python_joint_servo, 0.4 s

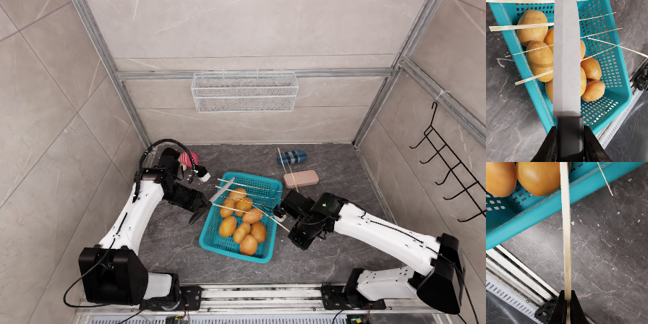R joints 50 75 61 -69 3 2, 153 -126 150, 10 8 -99, 75 -66 2, 5. L joints -3 78 68 -71 35 23, 250 193 205, 11 -59 -80, -52 -72 46, 24. Camera -133 54 883, 65 1 -76, 0 -100 -1
right.servo_j([0.876, 1.311, 1.070, -1.196, 0.044, 0.027])
right.gripper.move(0.005)
left.servo_j([-0.050, 1.360, 1.194, -1.231, 0.616, 0.409])
left.gripper.move(0.024)

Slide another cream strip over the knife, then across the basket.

right.servo_j([0.853, 1.545, 1.277, -1.209, 0.001, -0.239])
right.gripper.move(0.000)
left.gripper.move(0.000)
